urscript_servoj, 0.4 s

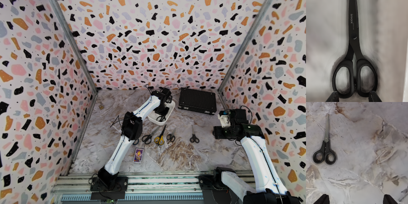R joints -7 57 57 -66 -3 -7, 217 -326 186, 42 -1 -91, -1 -100 0, 60. L joints -36 147 140 -72 2 -4, 433 -14 71, 15 -15 -98, -53 -84 5, 31. Camera -134 66 880, 65 -1 -76, -1 -100 0
servoj([-0.1201, 0.9941, 0.9888, -1.1453, -0.0510, -0.1188]) # right
rq_move(88) # right
servoj([-0.6257, 2.5621, 2.4498, -1.2636, 0.0374, -0.0649]) # left
rq_move(169) # left

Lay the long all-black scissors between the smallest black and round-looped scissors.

rq_move(87) # right
servoj([-0.6389, 2.6043, 2.4356, -1.2446, 0.0139, -0.0731]) # left
